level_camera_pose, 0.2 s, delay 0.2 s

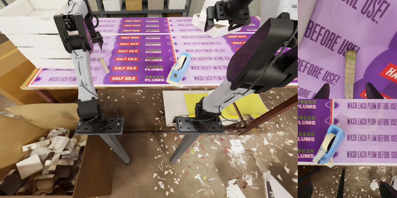R 269 242 512, 0 88 47, 100 -2 2, 92. L -333 464 720, -3 100 4, 87 1 50, 51. Camera 552, -1 81 58, 100 1 0
R567561378500588547600498502092 L417616430497600504587501550051

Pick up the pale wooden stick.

L417625430498600503587501549050
